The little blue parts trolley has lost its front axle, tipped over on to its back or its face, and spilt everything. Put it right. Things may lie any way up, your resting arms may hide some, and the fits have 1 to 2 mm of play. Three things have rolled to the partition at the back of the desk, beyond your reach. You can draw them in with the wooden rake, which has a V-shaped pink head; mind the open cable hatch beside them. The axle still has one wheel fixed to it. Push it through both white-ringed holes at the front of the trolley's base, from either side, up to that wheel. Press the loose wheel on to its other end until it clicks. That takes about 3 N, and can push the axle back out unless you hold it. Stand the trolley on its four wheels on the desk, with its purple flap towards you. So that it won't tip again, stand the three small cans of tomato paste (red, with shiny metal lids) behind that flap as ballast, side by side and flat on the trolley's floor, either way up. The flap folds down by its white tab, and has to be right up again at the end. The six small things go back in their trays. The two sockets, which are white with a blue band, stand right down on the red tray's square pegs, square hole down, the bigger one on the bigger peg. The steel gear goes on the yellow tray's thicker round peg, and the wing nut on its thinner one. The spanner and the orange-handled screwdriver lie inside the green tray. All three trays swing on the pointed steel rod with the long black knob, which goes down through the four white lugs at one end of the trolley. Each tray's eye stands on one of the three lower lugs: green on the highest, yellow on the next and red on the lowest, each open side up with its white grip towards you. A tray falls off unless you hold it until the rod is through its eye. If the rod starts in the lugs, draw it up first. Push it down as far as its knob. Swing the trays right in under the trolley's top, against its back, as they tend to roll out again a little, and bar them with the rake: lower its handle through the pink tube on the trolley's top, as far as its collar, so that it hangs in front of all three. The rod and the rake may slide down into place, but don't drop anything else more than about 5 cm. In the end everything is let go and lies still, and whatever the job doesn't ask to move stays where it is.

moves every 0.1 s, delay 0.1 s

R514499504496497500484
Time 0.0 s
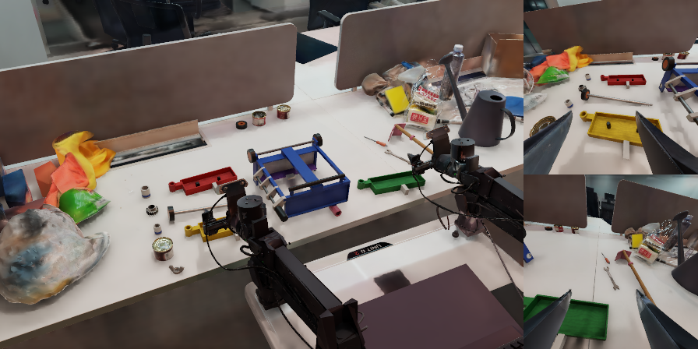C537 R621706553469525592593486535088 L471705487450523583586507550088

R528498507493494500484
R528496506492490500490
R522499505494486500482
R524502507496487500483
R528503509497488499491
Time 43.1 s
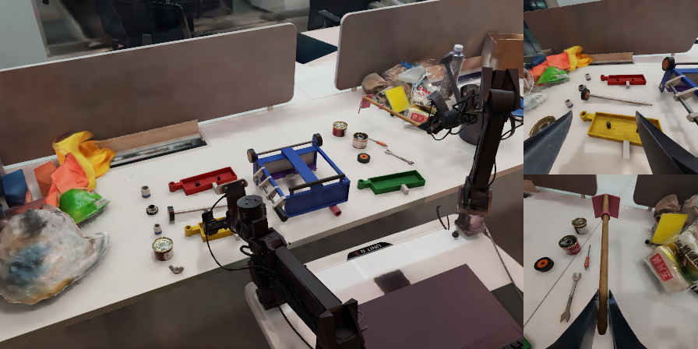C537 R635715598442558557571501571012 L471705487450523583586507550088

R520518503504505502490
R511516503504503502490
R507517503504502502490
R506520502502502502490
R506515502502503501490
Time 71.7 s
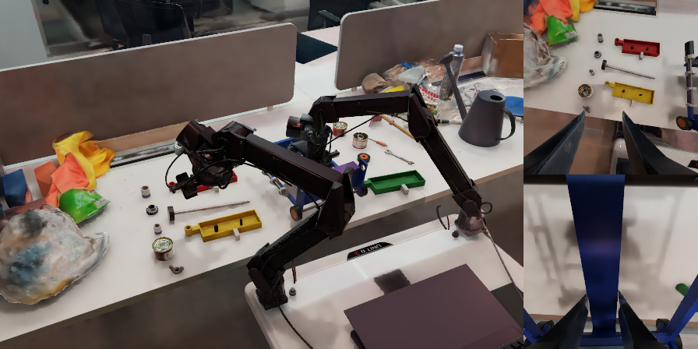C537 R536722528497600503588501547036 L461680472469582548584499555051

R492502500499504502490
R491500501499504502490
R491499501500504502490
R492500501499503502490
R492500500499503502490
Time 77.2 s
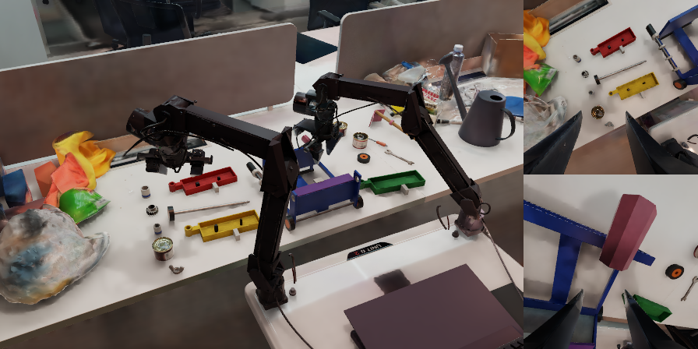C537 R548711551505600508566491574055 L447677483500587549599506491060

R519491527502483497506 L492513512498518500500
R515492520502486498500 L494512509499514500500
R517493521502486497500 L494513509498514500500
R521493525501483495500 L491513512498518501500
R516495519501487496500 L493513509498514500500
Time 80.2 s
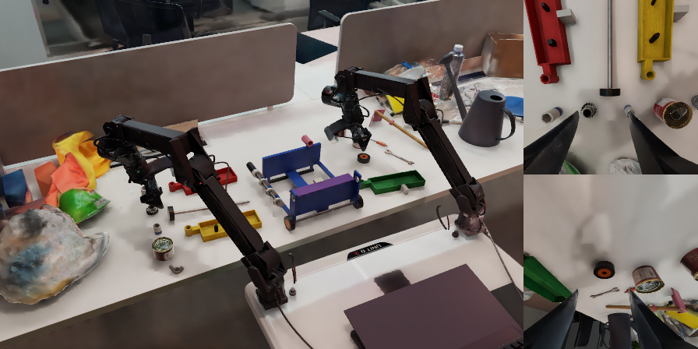C537 R582718581533594506483500599069 L426715505532594513532502405069

L504500496
L504500496
L504500496
L503500497
L502500498
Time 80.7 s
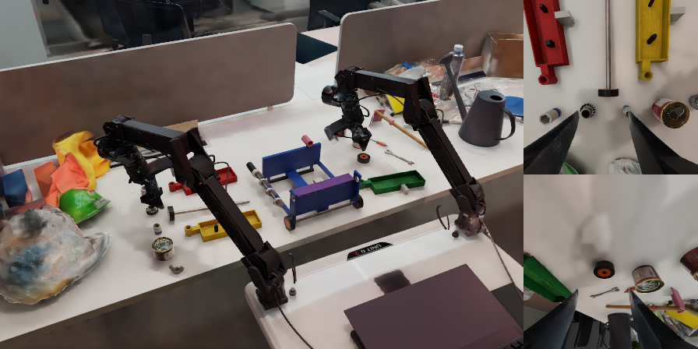C537 R582718581533594506483500599069 L427715504533594511532500405069

hold
hold
hold
R504512500 L505512501
R507522501 L509522501
R505521502 L506518503
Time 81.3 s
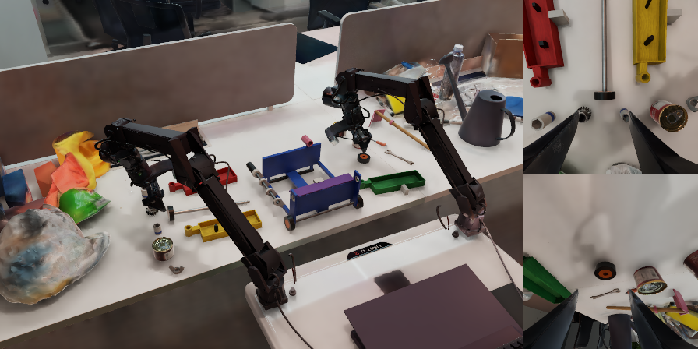C537 R584722580533594505483501599069 L430720503536593509532497405069

R504517503 L502512505502499503500
R504514503501500500500 L502510505502499503500
R504514503 L502511504
R503512502 L501508504
R503510502 L500505504
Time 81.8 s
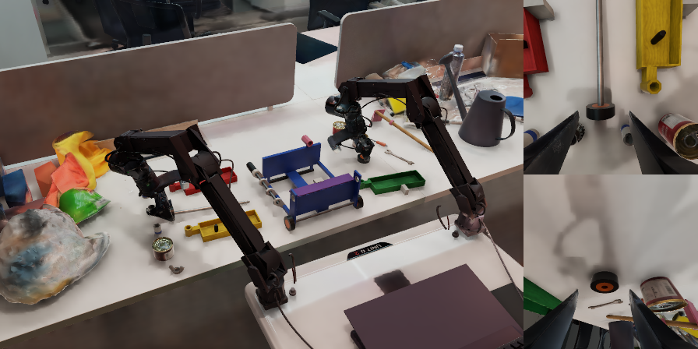C537 R586729581533594505484500599069 L432727504535593509531498405069

R503508502 L500503504
R503507502 L500503503
R503507502 L500504503
R503507502 L500504503
R502506502 L500502503
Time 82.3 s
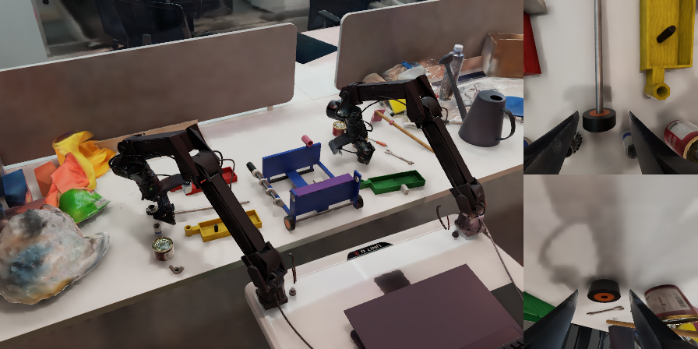C537 R587733581533594505484501599069 L434731505534593509531498405069

R502503502 L499499503501499501460
R501501502 L498497503501498501460
L498497503501498501471
L498497503501499501485
L498497502501499501485
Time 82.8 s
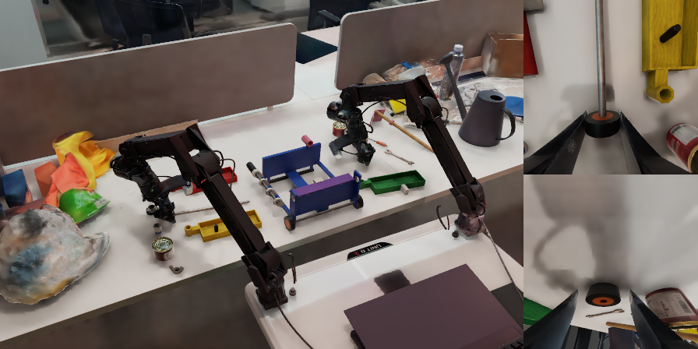C537 R587733581532594505484500599069 L434731505534593509532498405044

L498497502501499501485
R501500501500500499460 L499497502
R500500500500500499460 L499498501
R500501500500500499472
R501502499499500499485
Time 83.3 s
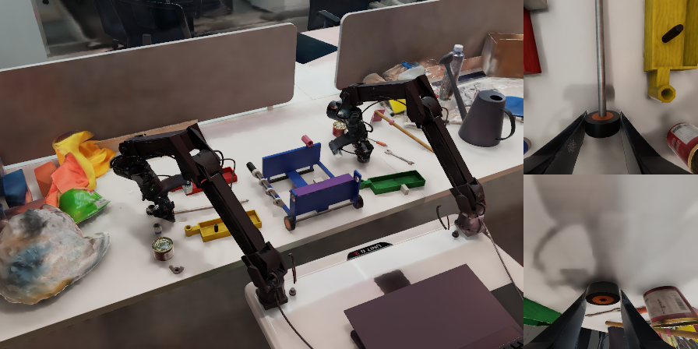C537 R587733582533594506484499599043 L433731505533594510533498406044

R501502499499500499485
R501502499499500499485
hold
hold
hold
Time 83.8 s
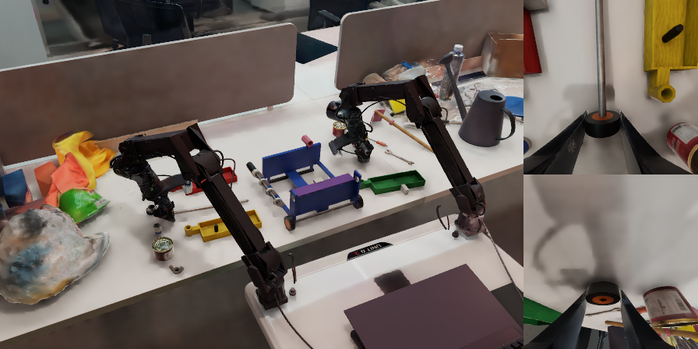C537 R587733582533594506483500599043 L433731505533594510533499406044

hold
R501483498499500502490 L504485495501500500490
R501465497498500505490 L507471489502499499490
R500457493496500509490 L513469479502498498490
R499457490496500513490 L518478472502498497490
R500463487495500514490 L521485468501498497490
R499476491496499510490 L513492481
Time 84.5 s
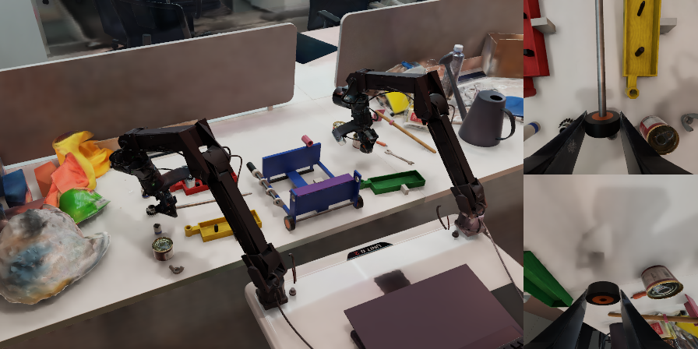C537 R588719578522598499484504599043 L439719496534593514536501407044

R499481490496499510490 L513492482502500499490
R499482486495499512490 L517492477503499499490
R498476483495500515490 L520488470503499498490
R497481490497500511490 L512493481
R498485489497500511490 L515495481502500498490
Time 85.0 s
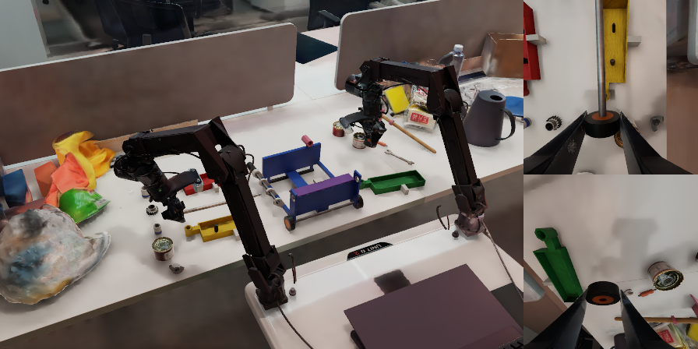C537 R589711573508599492483509598043 L445713485533592518538505408044

R499486486496499512490 L519493476502499498490
R497481483495499515490 L522490470502498498490
R496485489498499512490 L515494481
R496488488497500512490 L520498483502499497490
R496487485496500513490 L525499480503499498490
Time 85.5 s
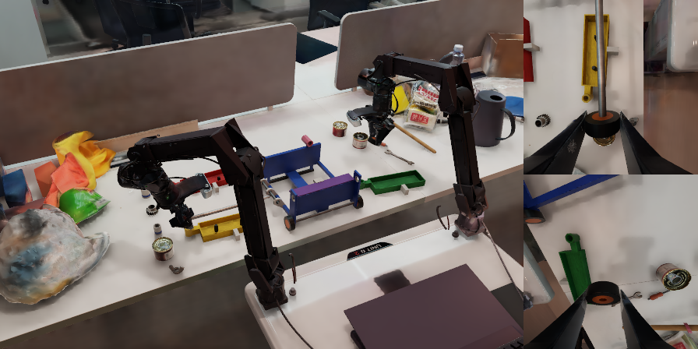C537 R590707566494599485481514597043 L453710475534591522541507409044

R496484482495499516490 L529497476503498498490
R497483479494499519490 L518499486502499498490
R496484475493499521490 L509501495501500497490
R495484472492500523490 L503503500
R494485471492500523490 L502503500
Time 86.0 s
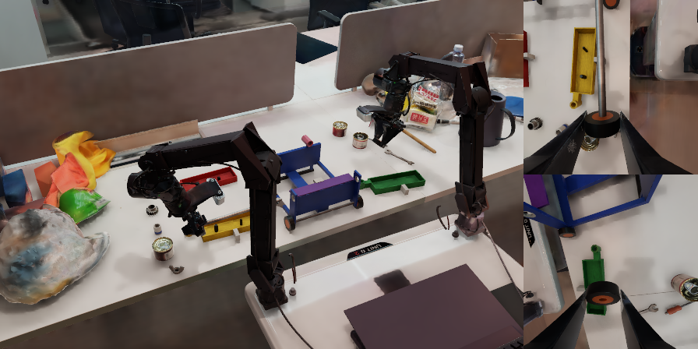C537 R591702555470591473478521595043 L459708469533591525542510410044

R493487471492499524490 L502503500
R492488472492499524490 L502503500
R491490472493499524490 L502502500
R491491472493500524490
R490493472493500524490
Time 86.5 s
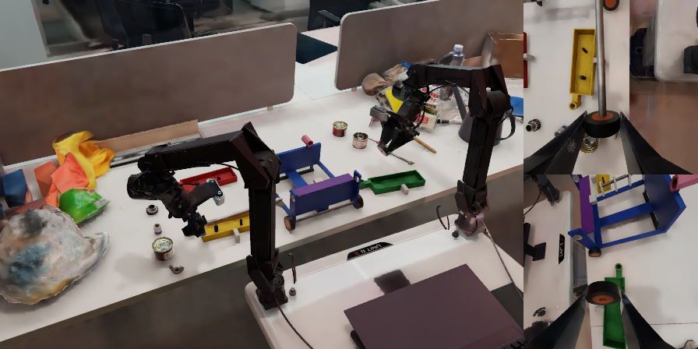C537 R590700541444573461471527592043 L460709469535590526542509410044

R488494472492500525490
R486499472492500525490
R485501475493501523490
R488499485497501517490
R487499491499501514490
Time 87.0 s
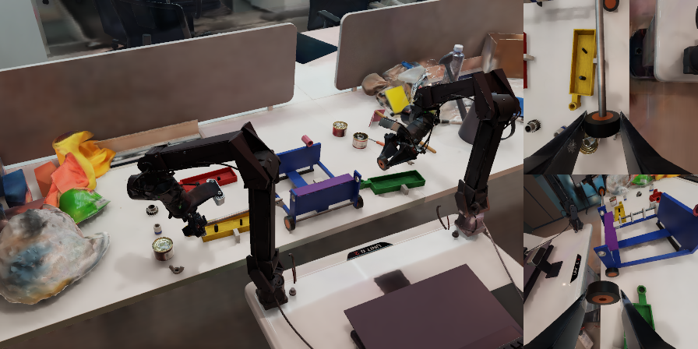C537 R586703528426549453464530588043 L460709469535590525542509410044

R487501493499501512490
R487502493498501510490
R488500496498501509490
R490499497498501508490
R491499497498501507490
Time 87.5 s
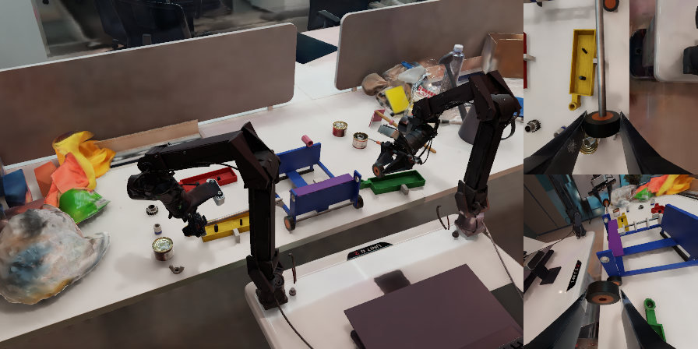C537 R582707525422540453461527588043 L460709469535590525542509410044

R492499497498501507490
R492499497498501507490
R492498497498501507490
R493496498499501506490
R495494500499501505490
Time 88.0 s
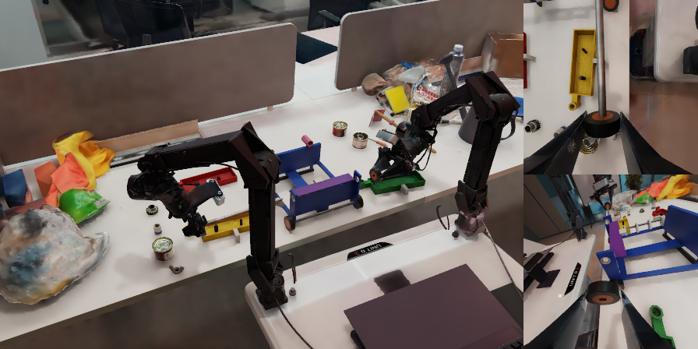C537 R580709523420536452460527587043 L460709469535590525542509410044

R496493501499501504490
R497493501499501504490
R497493500499500504490
R497493500499500505490
R497495500500500503490
